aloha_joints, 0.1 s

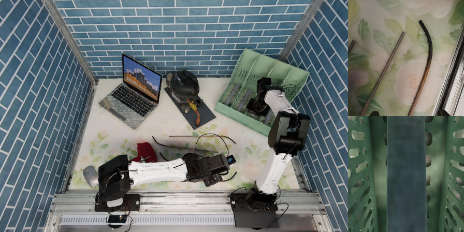R joints -9 122 97 -56 5 24, 439 -389 63, 15 -10 -98, -55 -83 1, 16. L joints -77 103 76 -34 -4 -7, 111 -125 118, 19 -46 -87, -93 -36 -1, 49. Camera -90 36 935, 51 1 -86, 0 -100 -2
[-1.343, 1.799, 1.332, -0.590, -0.078, -0.122, 0.53, -0.149, 2.126, 1.692, -0.971, 0.080, 0.416, 0.17]

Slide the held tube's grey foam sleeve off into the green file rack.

[-1.337, 1.782, 1.332, -0.586, -0.065, -0.114, 0.53, -0.154, 2.140, 1.703, -0.992, 0.065, 0.414, 0.00]
